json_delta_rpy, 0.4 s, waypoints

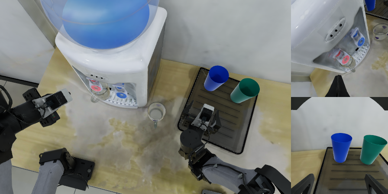R 311 -152 122, 96 -23 -14, -22 -97 5, 91. L 199 284 287, 76 -38 -53, -64 -60 -49, 0. Camera 58 14 806, 34 8 -94, 22 -97 0

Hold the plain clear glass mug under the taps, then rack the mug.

{"right": {"position": {"x": -23.0, "y": 44.3, "z": 24.4}, "rotation": {"roll": 3.6, "pitch": -2.1, "yaw": 1.0}, "grip": 1.00}, "left": {"position": {"x": 2.0, "y": 0.1, "z": -2.9}, "rotation": {"roll": -1.1, "pitch": 1.1, "yaw": -0.2}}}
